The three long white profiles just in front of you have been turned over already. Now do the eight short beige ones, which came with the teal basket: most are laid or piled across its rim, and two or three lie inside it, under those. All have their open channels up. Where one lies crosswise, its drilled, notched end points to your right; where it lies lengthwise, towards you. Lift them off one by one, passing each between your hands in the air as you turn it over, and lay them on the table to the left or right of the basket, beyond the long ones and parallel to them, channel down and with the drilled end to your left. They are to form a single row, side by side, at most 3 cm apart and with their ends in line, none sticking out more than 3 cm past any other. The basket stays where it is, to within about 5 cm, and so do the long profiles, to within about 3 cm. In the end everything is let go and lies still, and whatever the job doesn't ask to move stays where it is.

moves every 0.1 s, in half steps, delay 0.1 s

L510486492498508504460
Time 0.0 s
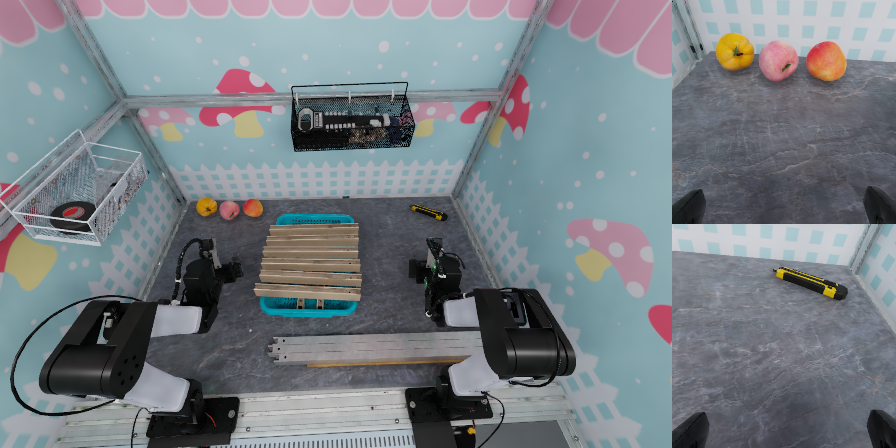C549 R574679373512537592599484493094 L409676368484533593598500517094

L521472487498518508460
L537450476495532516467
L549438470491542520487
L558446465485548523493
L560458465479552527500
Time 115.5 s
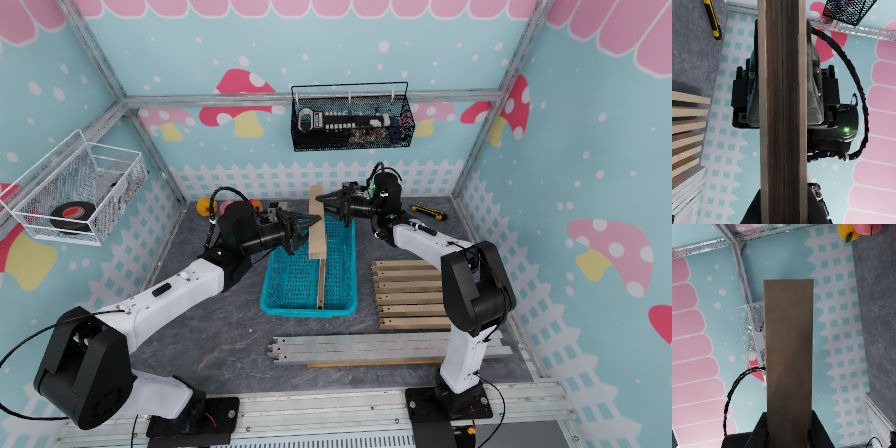C549 R486629382403506522502598481019 L490626359588508546500402518020

R498500500500500500482
R500502500500500500482
L502502500500500500526
L500500500500500500526
L500502500500500500521
L500506500
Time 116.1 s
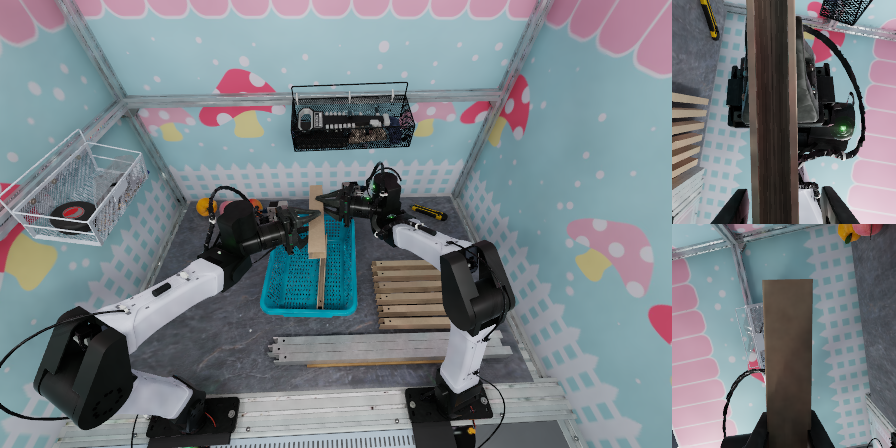C549 R485630382403506523502598481019 L490625359588507546499401517044

R500496496 L500508500
R500496496 L500508498
R514496493 L492506496
R529494489 L482506489
R557500489498506494490 L473510483498500504500
R581504486497512488490 L465514472500500508500
R599502487495520480490 L473526469503500518500
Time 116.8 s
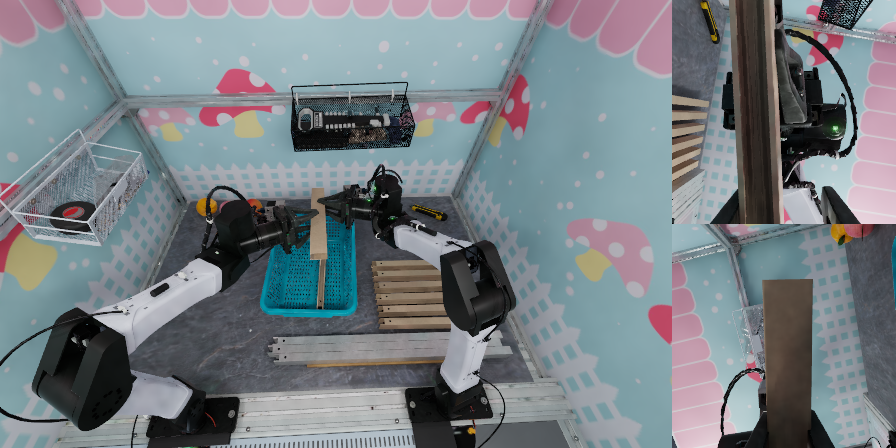C549 R490633382404509525504597478019 L487626359588508548500402517044

R603506489493526474490 L485532469507500526500
R575510487491522476490 L495538476505500526500
R575528487485524473490 L499554480503498532500
R581544490481526471490 L499558482502498536500
R570540491483524475490 L501546480503498530500
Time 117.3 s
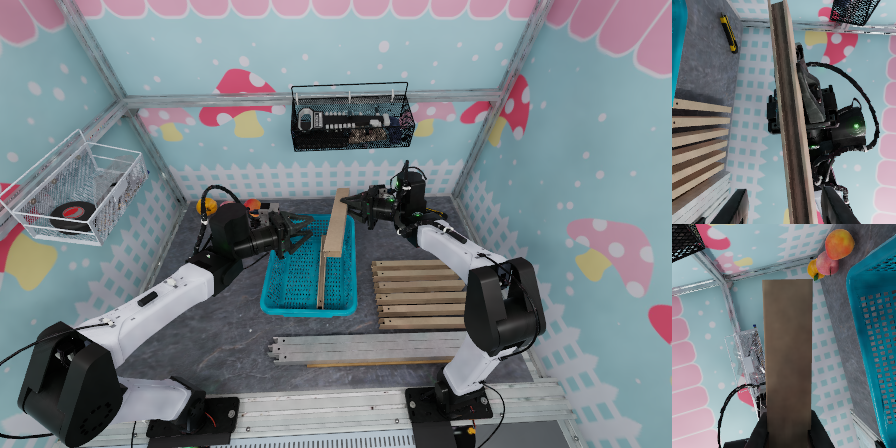C549 R505633383411524539513595473019 L485630357585518549514402512044

R578538492483526473490 L499542480502498534500
R581536488481528471490 L499540482506496536500
R567528485483522475490 L499528484505496530500
R577528488483526475490 L499532484506496532500
R581530488481528473490 L497536484506496536500
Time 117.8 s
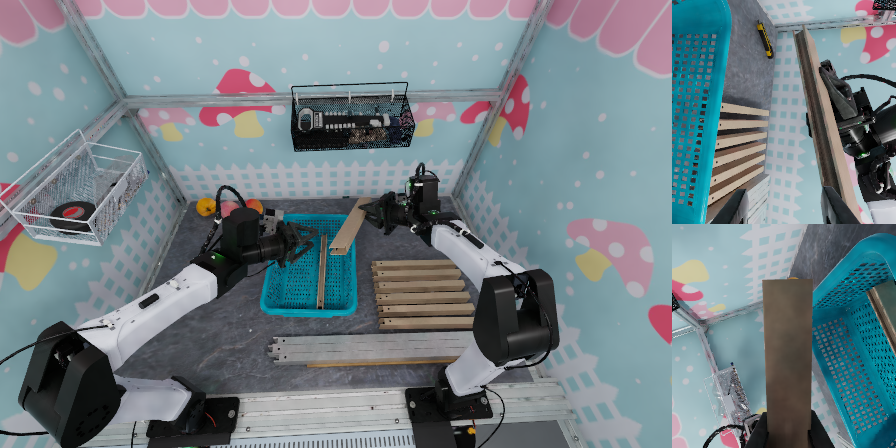C549 R518641383423541549522589460019 L486638355580533550533406510044

R565518489485522477490 L497526486505498530500
R573518489483526475490 L495530486502498534500
R576518492483528473490 L495538486502496538500
R588522492479532469490 L497550484502496546500
R594524492478536467490 L499562482500498550500
